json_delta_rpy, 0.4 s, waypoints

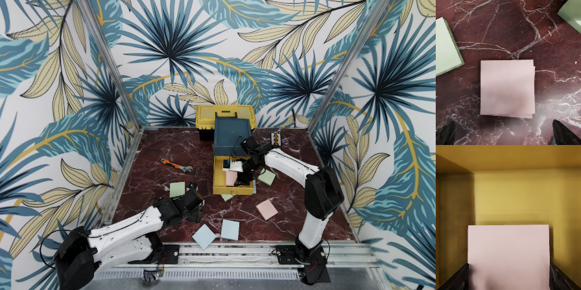R 309 -43 103, 1 46 -89, 100 -3 -1, 74. L 169 167 67, 44 -13 -89, -29 -96 0, 93. Camera -131 63 877, 64 -2 -77, 0 -100 2

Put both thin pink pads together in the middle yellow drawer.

{"right": {"rotation": {"roll": 0.1, "pitch": 0.0, "yaw": 0.0}, "grip": 0.63}, "left": {"position": {"x": 2.2, "y": -1.7, "z": -0.4}, "rotation": {"roll": -0.3, "pitch": -0.2, "yaw": 0.3}, "grip": 1.00}}
